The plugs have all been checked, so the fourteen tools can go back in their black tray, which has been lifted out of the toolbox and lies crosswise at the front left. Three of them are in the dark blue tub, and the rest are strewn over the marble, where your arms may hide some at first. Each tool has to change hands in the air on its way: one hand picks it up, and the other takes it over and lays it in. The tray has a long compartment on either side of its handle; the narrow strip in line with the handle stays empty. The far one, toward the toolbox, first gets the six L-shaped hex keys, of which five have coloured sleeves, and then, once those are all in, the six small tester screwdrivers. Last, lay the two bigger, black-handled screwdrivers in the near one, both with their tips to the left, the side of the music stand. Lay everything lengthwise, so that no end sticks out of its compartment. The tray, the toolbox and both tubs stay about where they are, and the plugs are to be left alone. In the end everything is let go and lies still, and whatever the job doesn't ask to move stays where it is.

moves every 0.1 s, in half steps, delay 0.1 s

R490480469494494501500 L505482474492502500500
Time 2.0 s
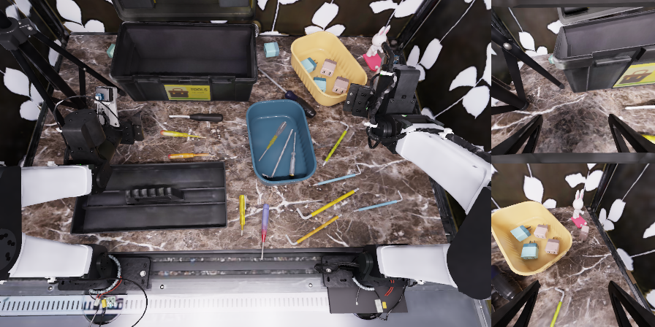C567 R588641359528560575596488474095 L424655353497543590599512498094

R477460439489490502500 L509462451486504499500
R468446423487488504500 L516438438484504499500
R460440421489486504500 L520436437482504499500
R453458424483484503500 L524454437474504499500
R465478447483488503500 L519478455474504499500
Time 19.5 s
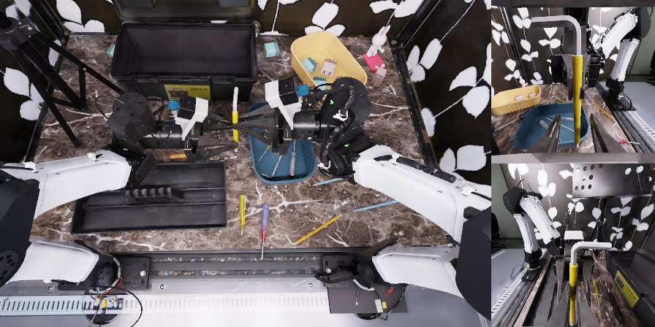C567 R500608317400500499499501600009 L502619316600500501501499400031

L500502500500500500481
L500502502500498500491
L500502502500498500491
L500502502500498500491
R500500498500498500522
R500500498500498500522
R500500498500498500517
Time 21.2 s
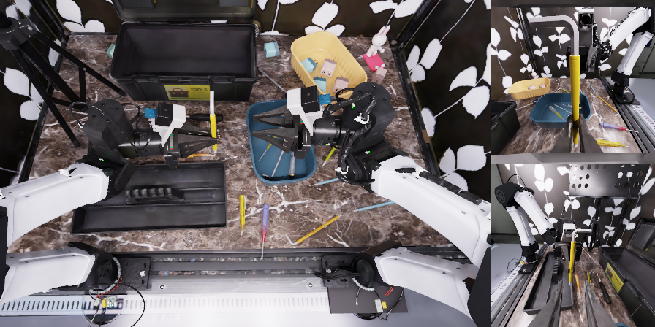C567 R510610316400504508507494600030 L489622316599506514514501401009

R576576498501526472500 L424554483494476531491
R567578499497524473500 L430556483490478531491
R570584497495524471495 L429560478487480534491
R574588496496524467495 L425566476485480538491
R568584495493522470500 L433558477485484534491
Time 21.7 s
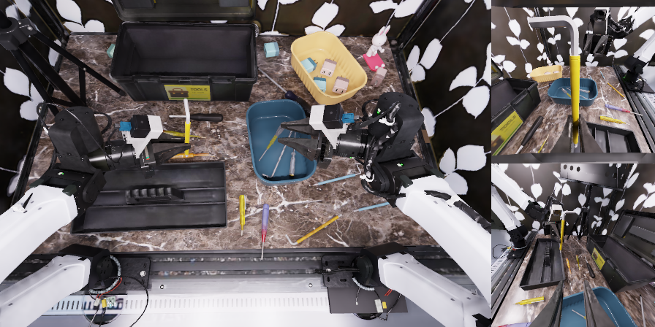C567 R524616316404516523521485597027 L475627314593521531530507405009

R569586489494518466500 L433548477487486536491
R572590487493516464500 L430544474489488539491
R565582488490514466500 L437536476490490533491
R568578486493512464500 L436538472489494535491
R572570487495510462500 L437540470487496538491
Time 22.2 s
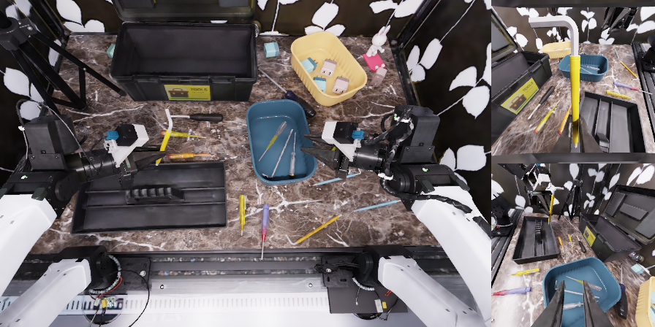C567 R537627316412533535529479593025 L460634313581542542542510410009

R565560490496510467500 L444532475487498534491
R565564488495506464500 L444534473485500536491
R568570486491504460500 L440538472482500539491
R559562489492504466500 L452530475484502532491
R560564487489500463500 L452530473483504535491
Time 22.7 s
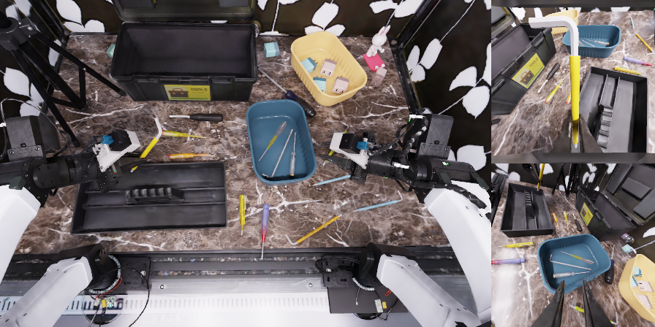C567 R550635316424550542530470591025 L448640312565562544544516412009

R562568483486498459500 L448532472478508541491
R568570486482496454500 L444532473475508546491
R567570482481494452500 L442532473471510547491
R561566479477488451500 L447534468469512547491
R559564477474486452500 L451532466465514546491
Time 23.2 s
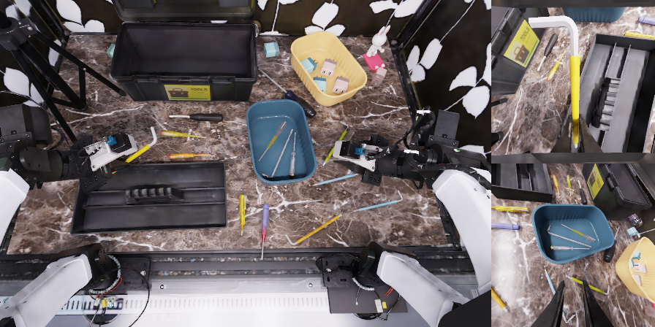C567 R561644316440569539520465592025 L437645311546581536538519410009

R554562476472482454500 L458530465463518544491
R550560471467480457500 L464526467460522541491
R544556470465478459500 L466526465458524539491
R539550469462476462500 L468524463456524538491
R531548467462470466500 L473522462455528534491
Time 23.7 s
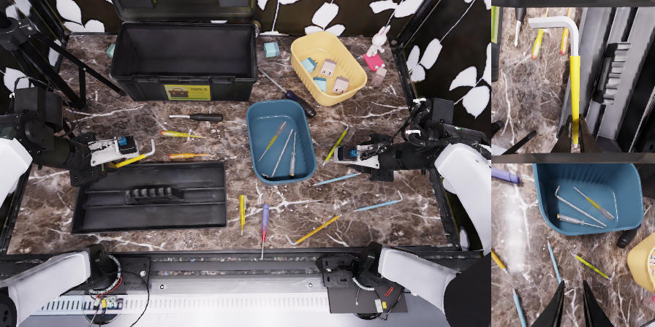C567 R571651317458587525501473596025 L429650310523596517525511404009

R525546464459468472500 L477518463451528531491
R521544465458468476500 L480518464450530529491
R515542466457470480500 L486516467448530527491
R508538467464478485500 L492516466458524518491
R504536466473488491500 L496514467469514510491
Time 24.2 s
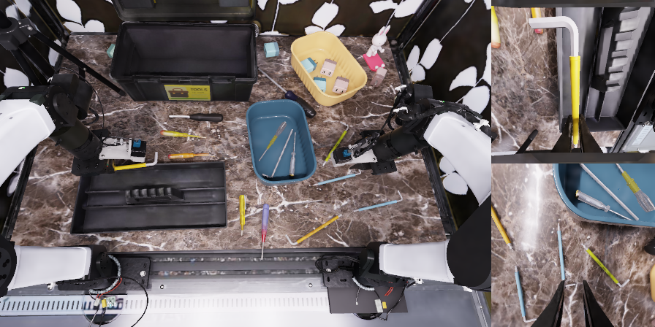C567 R574657318471596504480489597025 L425655310504600493509493401009

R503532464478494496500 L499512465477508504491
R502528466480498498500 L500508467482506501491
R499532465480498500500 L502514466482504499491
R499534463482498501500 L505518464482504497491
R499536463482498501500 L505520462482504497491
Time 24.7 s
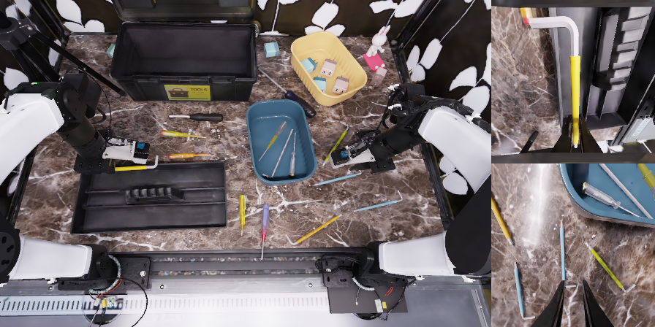C567 R575659318474597501476493597025 L424657310499599489507489401009

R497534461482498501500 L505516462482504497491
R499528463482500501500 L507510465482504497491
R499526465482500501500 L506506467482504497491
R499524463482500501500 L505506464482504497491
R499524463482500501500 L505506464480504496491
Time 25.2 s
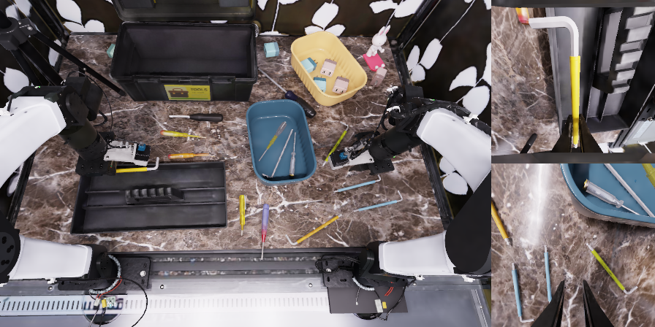C567 R575661318474597501476492597025 L424658310499599489507490401009

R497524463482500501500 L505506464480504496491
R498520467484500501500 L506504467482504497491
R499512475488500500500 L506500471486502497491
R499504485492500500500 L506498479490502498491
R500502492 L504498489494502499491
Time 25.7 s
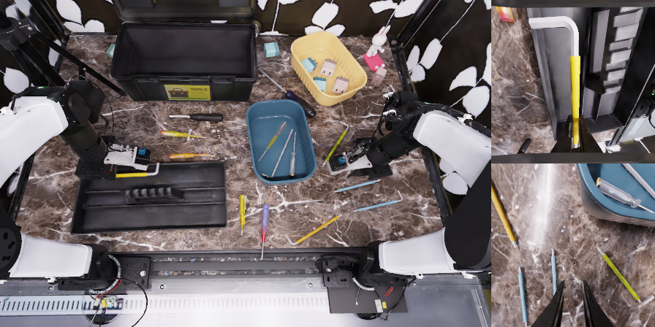C567 R575664314474596495476499597025 L424659307499599483505483402009

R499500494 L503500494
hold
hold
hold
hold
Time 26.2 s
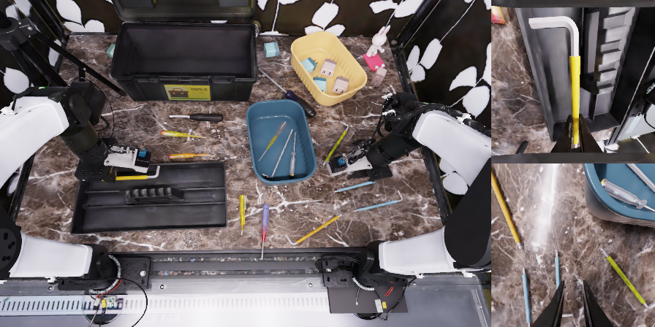C567 R575664313474596493476501597025 L425659305500598481504481402009

hold
R531502496505500485500 L501526506500498500491
R561504489510500471500 L500550510
R561504491510498471500 L500550512
R568502495515498462500 L499548516506496499491
R573506500518498457500 L501542518510496500491
R557528499515498464500 L500538512510498500491
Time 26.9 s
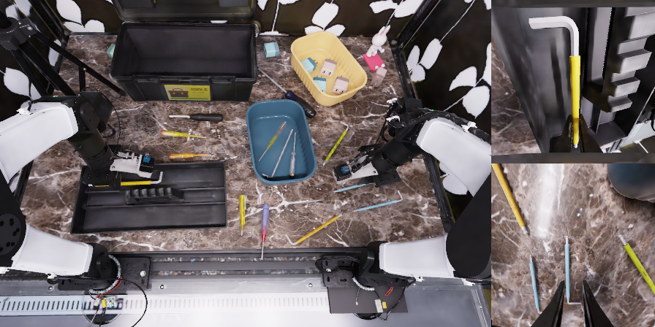C567 R582665309488599493474503597025 L425667304500597477504477403009

R537544509513500476500 L500530512508498502491
R521542516511500486500 L499518514508498502491
R513532517512500492500 L499512514508498502491
R511522518511502494500 L498508512506496501491
R510518514509502496500 L496506509506498503491
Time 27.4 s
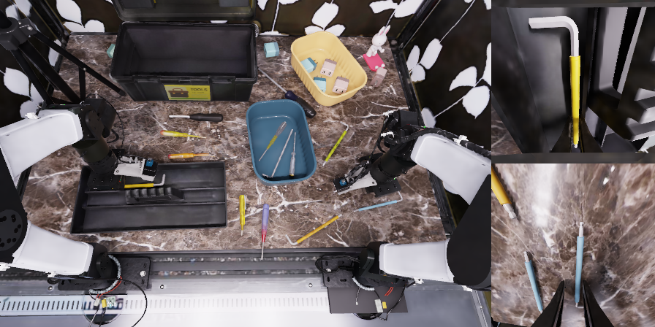C567 R587672306499600496474504596025 L425671304501598479504479402009

R510512514509502498500 L494506509506498503491
R508508514507502497500 L494504509506498503491
R506506513507502497500 L492504509505498505491
R506508513507502497500 L492504509503498505491
R508508512507502497500 L492504509503498505491
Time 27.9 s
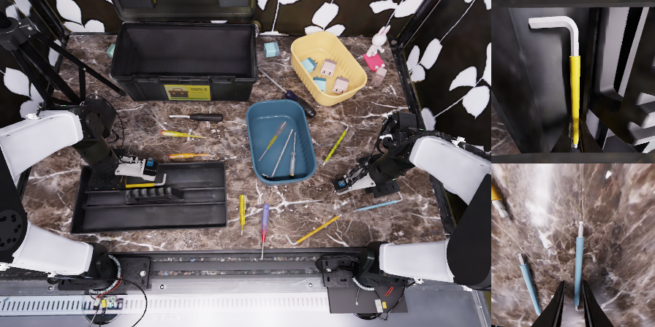C567 R587673307500600497474503597025 L426671304503598480504480402009

R508508512507502497500 L493502507
R506508511507502497500 L493502507
R506508511507502497500 L493502505
R508508512507502497474 L493502503501498504514
R508508512507502497474 L495502503501498504509
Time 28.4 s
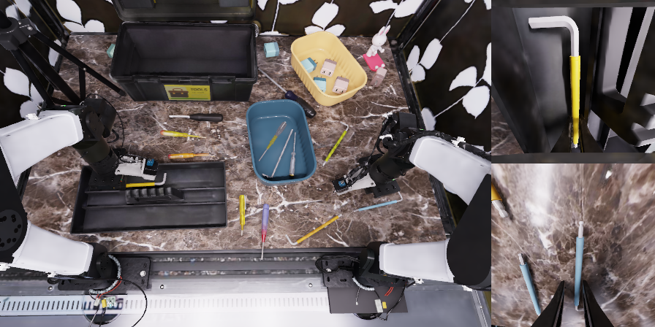C567 R587673306500600496474504596017 L426672305502598481504481402010

R504508521510502500491 L496500501500500502506
R503508525510502500494 L503498496
R503508525510502500494 L505498495
R503508525512502500494 L505498495
R503508525512502500494 L505498495
R493474527516504503494 L508470500501498496500
R484442530519508506494 L516440503505496493500
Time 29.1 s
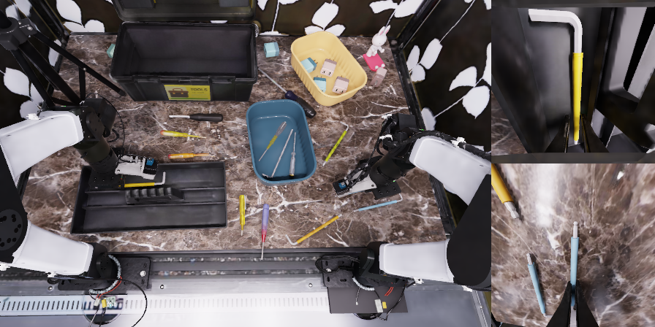C567 R587673305500600495474505596007 L425672306500598482505482402018

R469416535532516514494 L525420509517488485500
R455400534537524521494 L536408515530480479500
R436406526537528529494 L547412511534474472500
R423416520534530535494 L555418511535472468500
R415424516533530541494 L563424510532472461522
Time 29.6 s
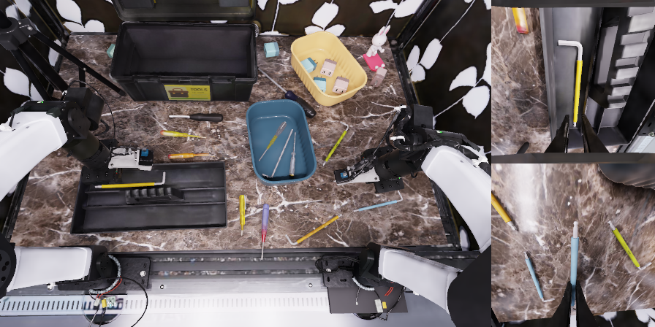C567 R582660310494599515484484598007 L428660308507600496512495401018

R409426517532530545494 L570426509533474457522
R408434515529528548494 L574432508529476455512
R404440514525526552494 L578436509529478455500
R428454517518522542494 L563452510522484461500
R426452523520520543494 L564452514522486459500
